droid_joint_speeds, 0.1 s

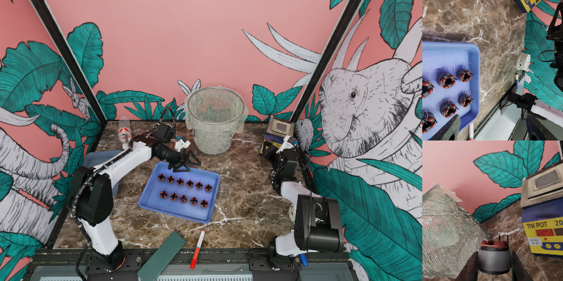R joints -6 84 35 36 -12 39, 436 -323 187, 97 9 -21, -7 -76 -64, 35. L joints -29 104 83 -45 47 -29, 323 21 174, -6 -78 -62, -8 -62 78, 70. Camera -125 -23 900, 63 -4 -77, -1 -100 4

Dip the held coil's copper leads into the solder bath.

[0.09, -0.13, -0.32, 0.25, -0.27, -0.22, 0.75, 0.00, 0.00, 0.00, 0.00, 0.00, 0.00, 0.23]
